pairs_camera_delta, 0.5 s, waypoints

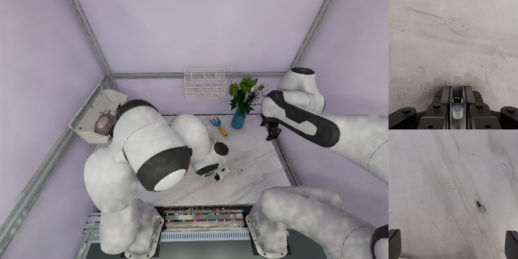R 357 12 732, 1 63 78, 0 78 -63, 85. L 98 267 906, -6 56 83, -79 48 -39, 10. Camera 893, 0 -63 -77

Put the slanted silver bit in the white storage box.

L: position x=-2 y=-6 z=-31 rotation rx=+0.0 ry=-0.4 rz=+0.3 grip=-10
